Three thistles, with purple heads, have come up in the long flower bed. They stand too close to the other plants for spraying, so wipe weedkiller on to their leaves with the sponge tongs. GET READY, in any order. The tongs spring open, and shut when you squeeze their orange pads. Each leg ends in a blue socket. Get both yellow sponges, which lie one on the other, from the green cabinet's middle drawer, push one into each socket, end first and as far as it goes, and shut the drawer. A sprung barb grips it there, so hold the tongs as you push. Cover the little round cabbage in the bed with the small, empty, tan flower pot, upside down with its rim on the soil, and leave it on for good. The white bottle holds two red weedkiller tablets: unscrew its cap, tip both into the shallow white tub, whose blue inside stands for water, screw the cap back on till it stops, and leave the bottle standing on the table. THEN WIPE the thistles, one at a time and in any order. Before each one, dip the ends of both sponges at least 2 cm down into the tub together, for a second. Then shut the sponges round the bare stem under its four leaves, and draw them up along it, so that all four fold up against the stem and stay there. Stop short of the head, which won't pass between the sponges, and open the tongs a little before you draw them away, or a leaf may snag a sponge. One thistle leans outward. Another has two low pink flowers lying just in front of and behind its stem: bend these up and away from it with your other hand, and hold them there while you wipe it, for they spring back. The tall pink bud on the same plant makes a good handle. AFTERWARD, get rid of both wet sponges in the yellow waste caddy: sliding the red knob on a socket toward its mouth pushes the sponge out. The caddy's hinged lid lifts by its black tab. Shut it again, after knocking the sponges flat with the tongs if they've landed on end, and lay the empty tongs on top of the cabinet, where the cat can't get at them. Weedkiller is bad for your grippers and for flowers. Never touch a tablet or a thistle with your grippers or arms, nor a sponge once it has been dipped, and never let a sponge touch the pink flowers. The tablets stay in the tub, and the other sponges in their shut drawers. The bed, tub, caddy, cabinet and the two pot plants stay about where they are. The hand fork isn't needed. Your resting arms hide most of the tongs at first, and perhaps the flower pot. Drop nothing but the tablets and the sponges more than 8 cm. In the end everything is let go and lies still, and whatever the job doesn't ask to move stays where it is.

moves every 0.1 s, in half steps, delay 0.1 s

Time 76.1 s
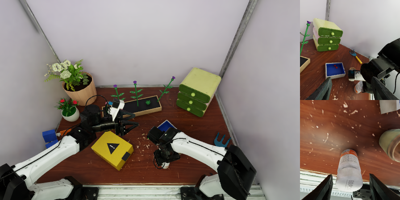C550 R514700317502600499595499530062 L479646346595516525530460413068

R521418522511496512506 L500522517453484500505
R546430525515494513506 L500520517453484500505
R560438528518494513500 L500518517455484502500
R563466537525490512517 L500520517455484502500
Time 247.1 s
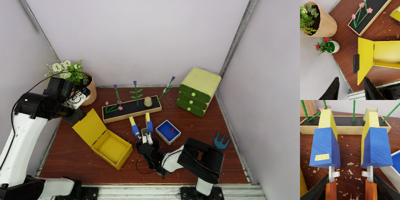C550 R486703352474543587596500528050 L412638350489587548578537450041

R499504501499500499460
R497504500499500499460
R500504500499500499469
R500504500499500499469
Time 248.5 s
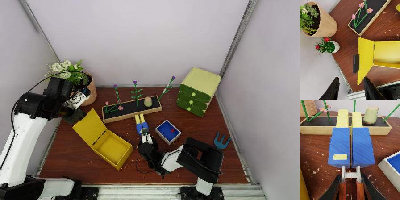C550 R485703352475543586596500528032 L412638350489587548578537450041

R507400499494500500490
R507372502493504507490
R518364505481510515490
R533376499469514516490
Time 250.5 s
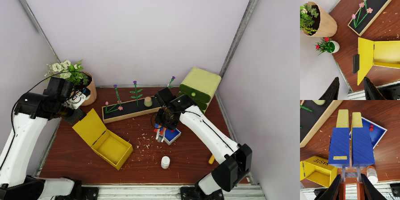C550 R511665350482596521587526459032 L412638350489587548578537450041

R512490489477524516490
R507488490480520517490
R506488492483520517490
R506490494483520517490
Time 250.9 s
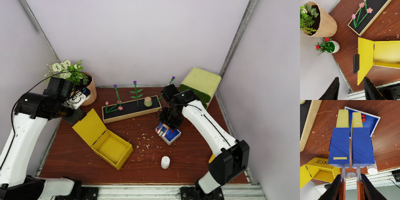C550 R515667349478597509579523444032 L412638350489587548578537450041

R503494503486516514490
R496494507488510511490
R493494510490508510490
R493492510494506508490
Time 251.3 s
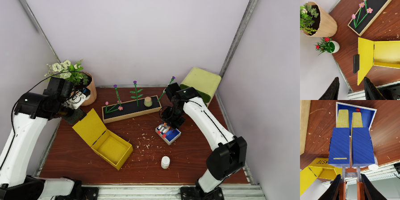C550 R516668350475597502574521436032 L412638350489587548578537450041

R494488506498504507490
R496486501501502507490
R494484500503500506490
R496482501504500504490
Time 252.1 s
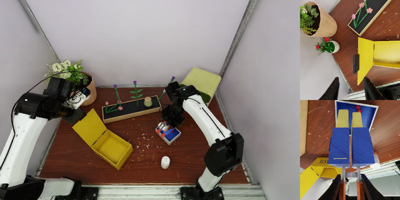C550 R516669350473596499573520434032 L412638350489587548578537450041

R499490501
R499490501
R499490501
R499492501
R500492500
R500494500
hold
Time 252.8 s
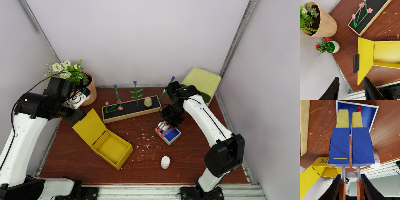C550 R516667350472596501572521434032 L412638350489587548578537450042

hold
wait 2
R501504507493506504490
R503506514487512507490
R501512518481516509490
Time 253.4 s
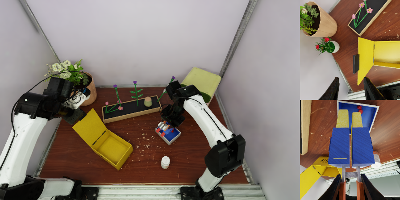C550 R515666351471596501571523434032 L412638350489587548578537450042

R504524521477516508490
R502538517470512506490
R501544516467508506490
R501548513469506508490
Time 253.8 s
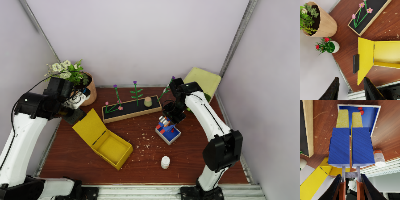C550 R516668356466594497564521426032 L412638350489587548578537450042

R504552507473502509490
R504544499477500508490
R504542496480498508490
R503544494480496508490
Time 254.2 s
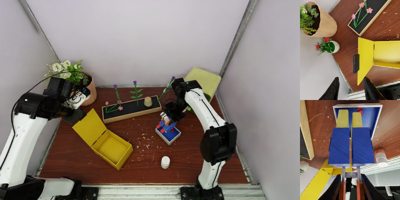C550 R518672359462592491561518422032 L412638350489587548578537450042

R503548494480496508490
R502546493480496505490
R502544493481496507490
R502542493481496507490
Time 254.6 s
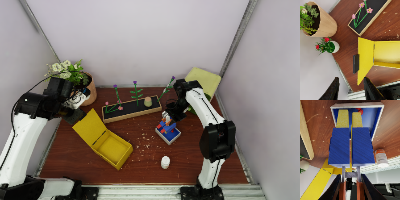C550 R518674360459590488560517422032 L412638350489587548578537450042

R503544494481496507490
R504546493481496507490
R502542490483496505490
R499534487484496504490
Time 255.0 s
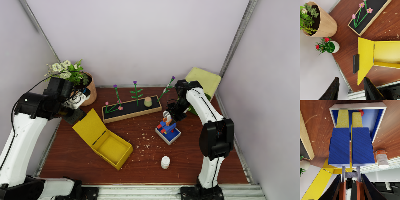C550 R519677361456589486559517421032 L412638350489587548578537450042

R497530486486496503490
R497528486486496503490
R499530484484496501490
R499530484484496501490
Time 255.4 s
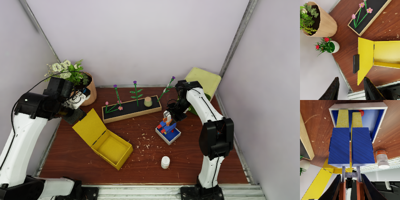C550 R519677361456589486559517421032 L412638350489587548578537450042

R500526486486496500490
R502516487490498501490
R502504490
R502498493
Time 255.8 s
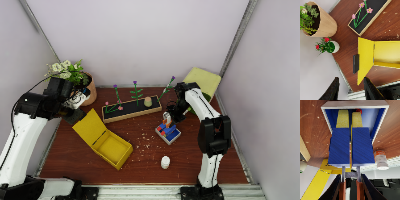C550 R519681360455587480561513421032 L412638350489587548578537450042

R500496494
R502496496
R500496497
hold
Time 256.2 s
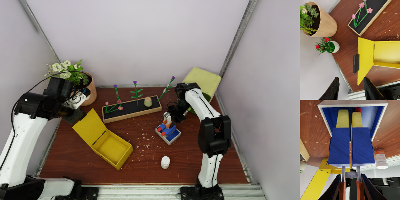C550 R519681359455587479561512421032 L412638350489587548578537450042

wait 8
R494478494509500492490
R488460487514500486490
R486442483522498482490
R485430478527498479490
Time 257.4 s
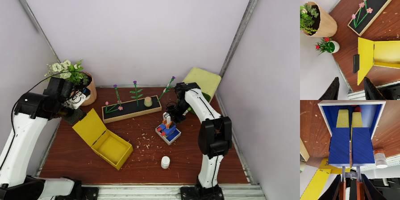C550 R517678357458589482562513422032 L412638350489587548578537450042

R493432476536496480490
R501440472544494480490
R505458487549490481490
R504476510553488483490
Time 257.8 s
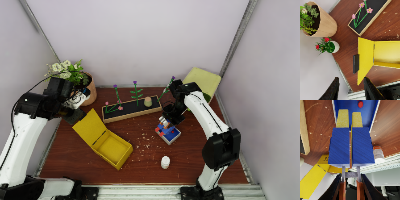C550 R515667351464593494566521428032 L412638350489587548578537450042

R499502557554486484490
R495520593555482486490
R490526614560478487490
R487522626564474486490
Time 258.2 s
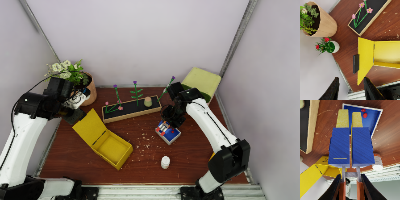C550 R515667352470595510573530438032 L412638350489587548578537450042

R484522628565474485490
R483518633565474485490
R481516631564476483490
R480514624560478484490
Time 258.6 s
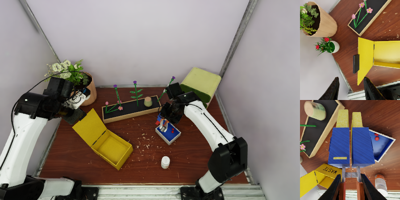C550 R514671364472592528581538456032 L412638350489587548578537450042

R482508611555482486490
R484500587543488490490
R485498577538492491490
R488502572534494492490
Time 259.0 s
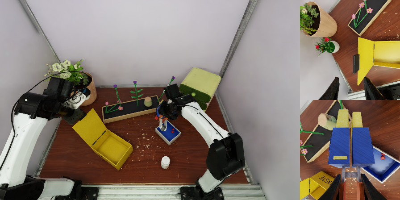C550 R513674374473588540587540470032 L412638350489587548578537450042

R487506568533496494490
R489508563530496494490
R490502556526498495490
R490500551524500496514
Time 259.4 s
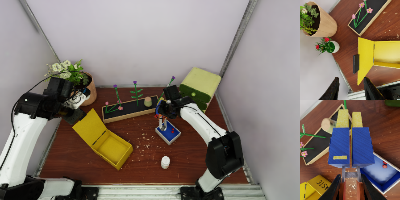C550 R512677378474585546589540477032 L412638350489587548578537450042

R490502545520502498509
R492510541517502498507
R492510538517502498500
R492508538517502498500
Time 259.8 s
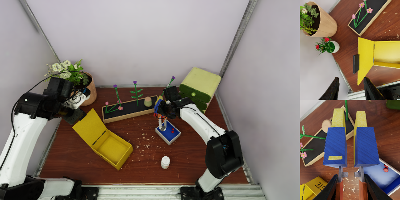C550 R512678379474584547589540478042 L412638350489587548578537450042

R492502538517502498500
R493496539517502498500
R492494538517502498500
R492494538517502498500
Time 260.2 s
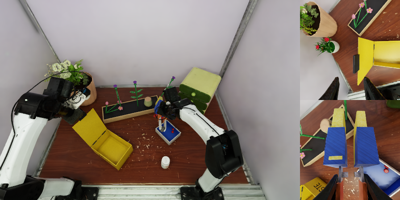C550 R512679379474584548589540478042 L412638350489587548578537450042

R494494534516502499500
R495490527514502500500
R495490518510502502500
R497492511507500502500
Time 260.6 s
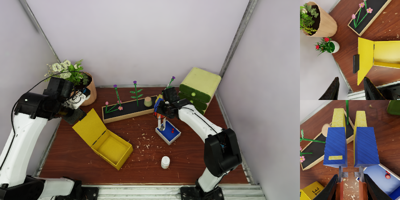C550 R512679383476582552589540479042 L412638350489587548578537450042

R497496506
hold
hold
hold
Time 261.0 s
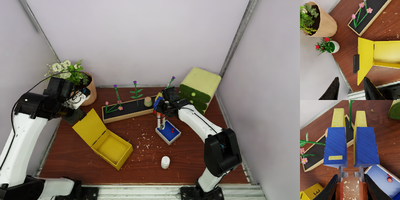C550 R511678384475580554589541480042 L412638350489587548578537450042

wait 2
R497510506
R491522514500500503500
R491528528
R492528541
R499520557
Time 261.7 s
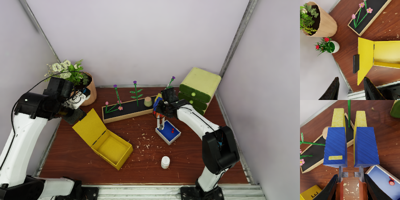C550 R510684386476582553589540480042 L412638350489587548578537450042

R503504572504500504500
R503486575508500506500
R503478569510500507500
R500476550508498506500
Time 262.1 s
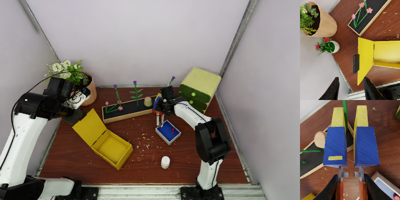C550 R511689395477582552590539479042 L412638350489587548578537450042

R498478535506498506500
R498478524506498506500
R498478518504500504500
R500478517504500504460
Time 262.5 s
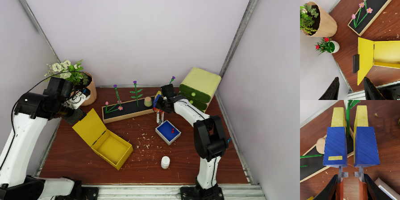C550 R511688397476582552589540480042 L412638350489587548578537450042

R500478517504500504460
R500480514504500504469
R501482513504500504469
R503484511503500503469
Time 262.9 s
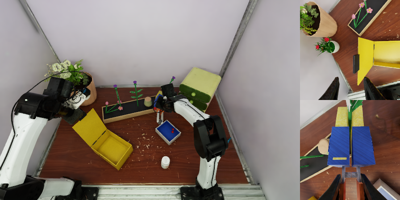C550 R511687398475581553589541480032 L412638350489587548578537450042

R501488507
R497494503
hold
R499502496
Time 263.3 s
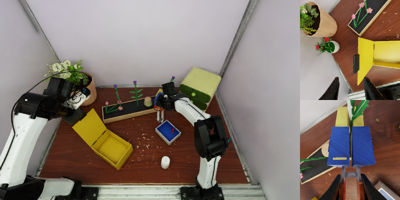C550 R511685400474580554589542480032 L412638350489587548578537450042

R507488499
R513474502
R517462503
R522454506
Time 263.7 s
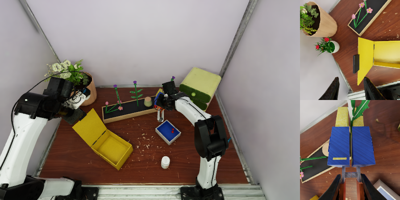C550 R512684400474580553589542481032 L412638350489587548578537450042

R525452506
R525448506
R525444509
R528442509506502500490
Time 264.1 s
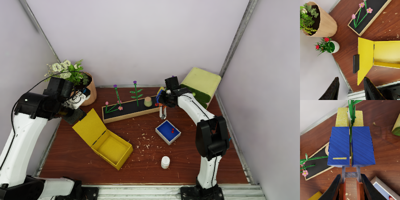C550 R515678400473581551589542480032 L412638350489587548578537450042

R528440509507502499490
R527442508
R525442503
R525444503
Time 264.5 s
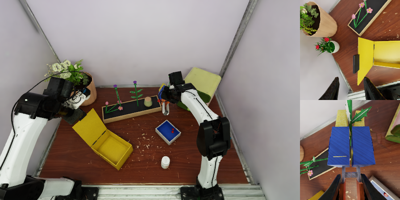C550 R518671402473581553589542480032 L412638350489587548578537450042

R525446506
R527446508
R518464507
R510482502
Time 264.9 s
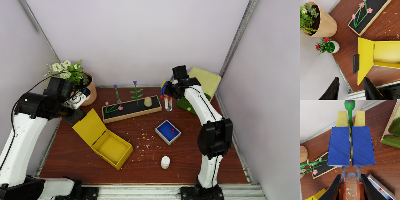C550 R522661403474580555588543481032 L412638350489587548578537450042

hold
R500504497
R501504499497500500514
R501504499497500500508
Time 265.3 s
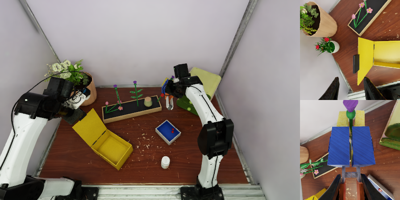C550 R522661403474580555589542481033 L412638350489587548578537450042

R501502499497500500506
hold
hold
hold
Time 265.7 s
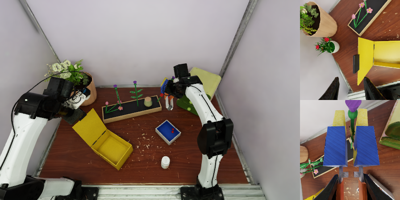C550 R523661403474580554589542481041 L412638350489587548578537450042

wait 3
R496496482
R494494462
R493492446
R497482442
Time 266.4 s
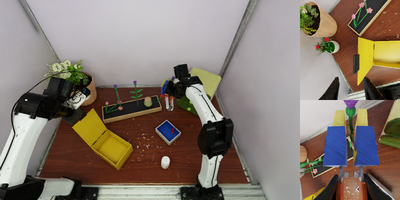C550 R523664400474582551589541479041 L412638350489587548578537450042

R493466449507502502500
R494466464510502502500
R495476469507504502500
R496484473506504500500
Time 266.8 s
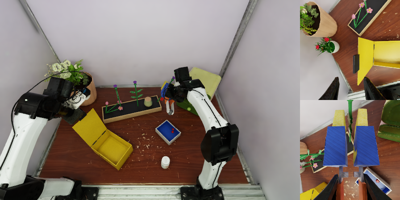C550 R522661394473581552589542481041 L412638350489587548578537450042

R495486474506504500500
R495484472506504500500
R496480473507504502500
R496478473507504502500
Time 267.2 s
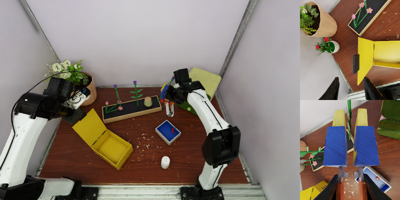C550 R522661392473582551589541480041 L412638350489587548578537450042

R496480479507504502500
R496482484506504500500
R497486489506504500500
R499486490506504500500
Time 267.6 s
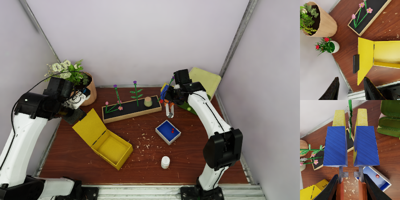C550 R521660390473581552589542480041 L412638350489587548578537450042

R499486490506504500500
R499486490506502500500
R500488492
R500490497
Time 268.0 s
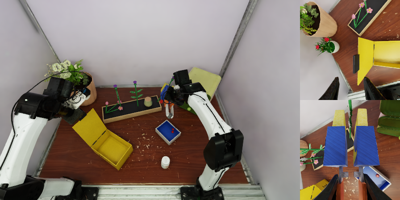C550 R521659388473581553589542481041 L412638350489587548578537450042

R500496500
hold
hold
hold
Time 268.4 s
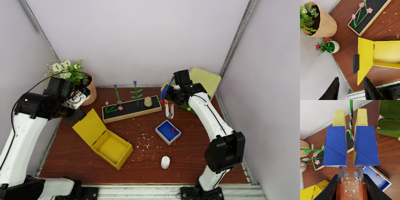C550 R521658388474580554589542481041 L412638350489587548578537450042

hold
hold
R503502492500500500460
R505502485500500500460
R501506458484506507469
